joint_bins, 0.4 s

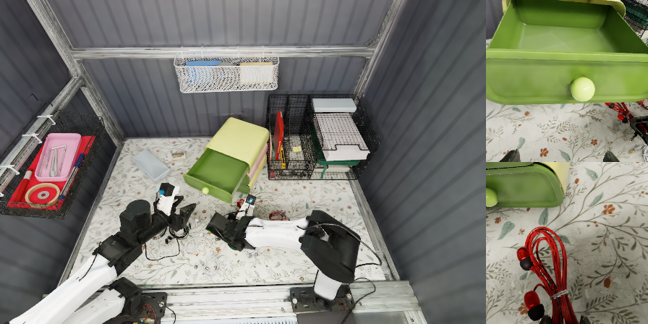R joints 60 97 56 -29 43 79, 261 -54 75, 71 -11 -70, -34 -92 -20, 20. L joints -29 46 28 -2 8 -2, 264 132 200, 74 -57 -35, -58 -81 10, 54. Camera -115 -48 877, 63 -2 -78, -3 -100 0

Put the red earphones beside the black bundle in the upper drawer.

125 61 133 71 114 101 38 128 128 128 128 128 128 153
